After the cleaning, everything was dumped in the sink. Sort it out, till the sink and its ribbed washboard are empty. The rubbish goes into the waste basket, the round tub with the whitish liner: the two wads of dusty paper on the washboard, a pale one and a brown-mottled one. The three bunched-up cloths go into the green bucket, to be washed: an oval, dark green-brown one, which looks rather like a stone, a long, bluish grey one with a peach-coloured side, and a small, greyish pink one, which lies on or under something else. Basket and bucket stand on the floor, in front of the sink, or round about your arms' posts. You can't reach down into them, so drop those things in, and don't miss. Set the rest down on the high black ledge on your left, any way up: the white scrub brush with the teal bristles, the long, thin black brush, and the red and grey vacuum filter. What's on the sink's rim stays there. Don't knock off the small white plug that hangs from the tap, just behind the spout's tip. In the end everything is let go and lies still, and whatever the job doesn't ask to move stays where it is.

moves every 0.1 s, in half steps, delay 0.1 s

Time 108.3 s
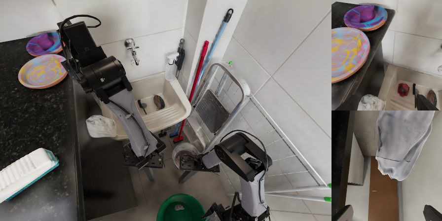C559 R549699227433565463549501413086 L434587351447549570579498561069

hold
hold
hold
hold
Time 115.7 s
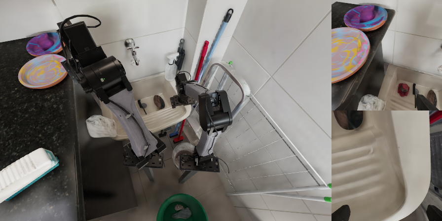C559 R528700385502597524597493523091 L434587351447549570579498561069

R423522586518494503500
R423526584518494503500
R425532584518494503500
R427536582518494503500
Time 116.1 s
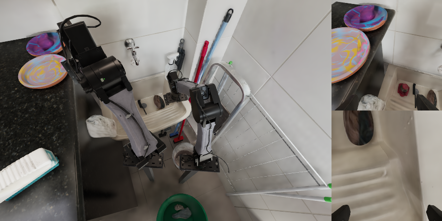C559 R518705395501596528596491527091 L434587351447549570579498561069

R427540582518494503500
R431544578518494503500
R431548578518494505500
R432552576518492505500
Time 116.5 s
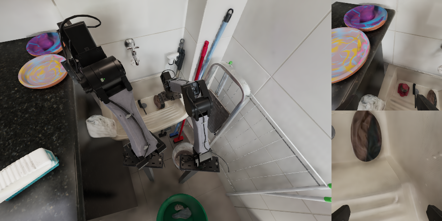C559 R510713404500595531595490530091 L434587351447549570579498561069

R434556576518492505500
R436558572518492503500
R438554566518492503500
R448540554516492503500
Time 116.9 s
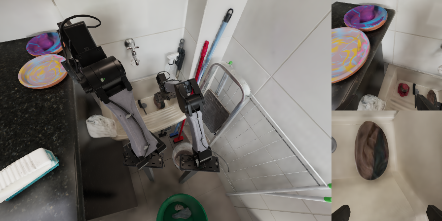C559 R503723412499594534594490532091 L434587351447549570579498561069

R452532549514492502500
R456526547514492502500
R459526545514492502500
R461526537512492502500
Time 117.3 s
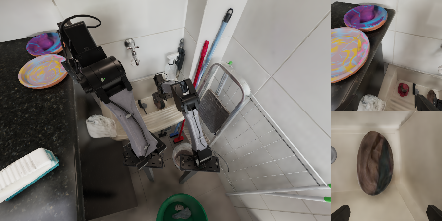C559 R499729417497593537594489534091 L434587351447549570579498561069

R463526529510494500500
R465520529510494500500
R465518527510494502500
R467518527510494502500
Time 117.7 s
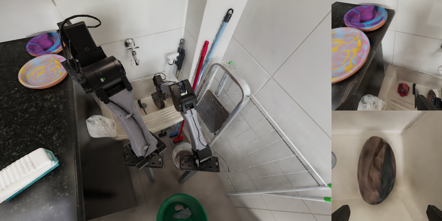C559 R497732420497593538593489534091 L434587351447549570579498561069

R467520525510494502500
R467520523510494502500
R469514519508494502500
R471510517508494500500
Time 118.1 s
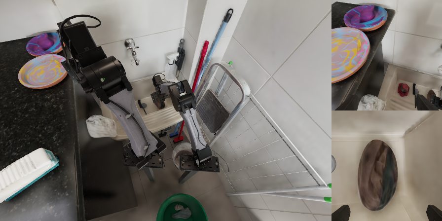C559 R496734421497592538593489535091 L434587351447549570579498561069

R473506517508494502500
R476508515508494500500
R476510511508494500500
R476510511508494500500
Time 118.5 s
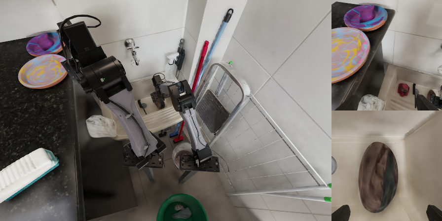C559 R496734422496592539593489535091 L434587351447549570579498561069

R480508509506496500500
R486502510
R496496510
R500496508
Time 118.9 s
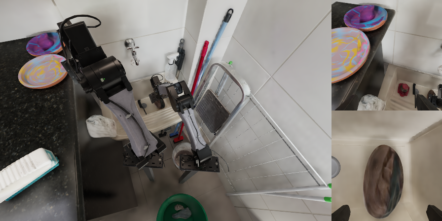C559 R492735423496591541592488537091 L434587351447549570579498561069

R502498502
hold
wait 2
R500530504500502502500
R496560508500504502500
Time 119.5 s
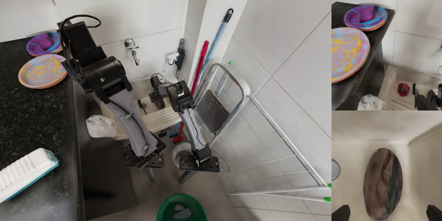C559 R492735424495591542592487537091 L434587352447549570579498561069

R496560506
R496568504498504502500
R496556508500506504500
R491548518502506506500
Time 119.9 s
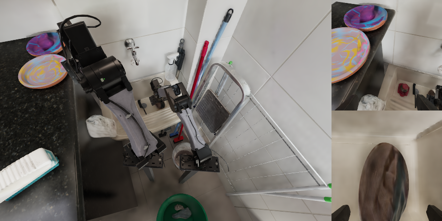C559 R492745424496591541592487537091 L434587352447549570579498561069

R494532512502506506500
R498528510500504504500
R498524508
R498526510
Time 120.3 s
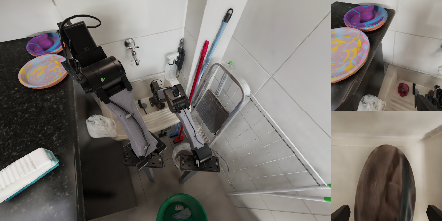C559 R491751426496591542592487536092 L434587352447549570579498561069

R500528504
R500528502
R500524502
R500522504
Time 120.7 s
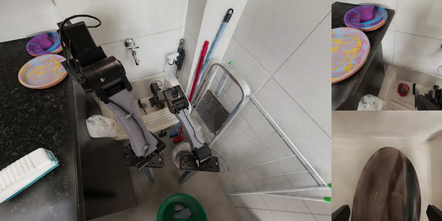C559 R491755427496591542592487536092 L434587352447549570579498561069

R502522504
R502518504
R504514500500504504495
R504508500500502504495
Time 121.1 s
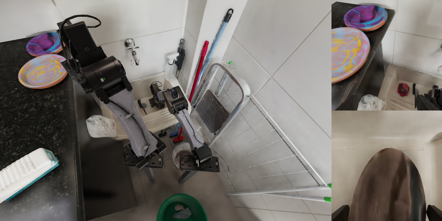C559 R491757427496591542592487536091 L434587352447549570579498561069

R504506500500502504493
R504506496498502502493
R506508494496502502493
R506508494496502502493
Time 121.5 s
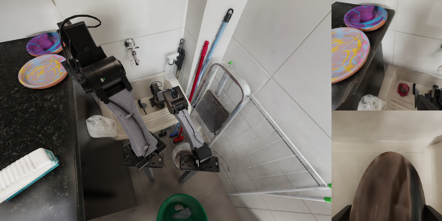C559 R490757428495590543592488536081 L434587352447549570579498561069

R506508494496502502493
R504508494496502502493
R504508492496502502493
R502508492496502502493
